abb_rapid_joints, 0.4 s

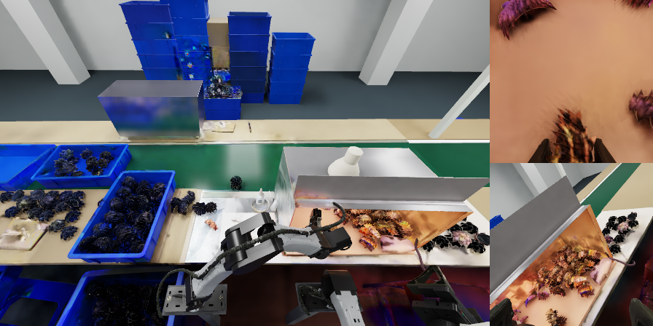R joints -2 8 85 -91 41 36, -55 -340 369, 71 -68 -17, -67 -59 -45, 93. L joints -76 123 85 -30 -33 -54, 206 -207 48, 61 -17 -78, -26 -97 1, 37. Camera -129 73 805, 71 -2 -71, -2 -100 1
T_ROB_R: MoveAbsJ [-1.5,7.9,85.0,-90.6,41.4,35.8], vmax, fine, tool0;
T_ROB_R: g_MoveTo 93.2;
T_ROB_L: MoveAbsJ [-75.7,122.7,84.6,-29.6,-32.9,-54.1], vmax, fine, tool0;
T_ROB_L: g_MoveTo 36.7;

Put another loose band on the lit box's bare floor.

T_ROB_L: MoveAbsJ [-75.5,122.9,84.9,-30.6,-33.6,-53.4], vmax, fine, tool0;
T_ROB_L: g_MoveTo 15.2;
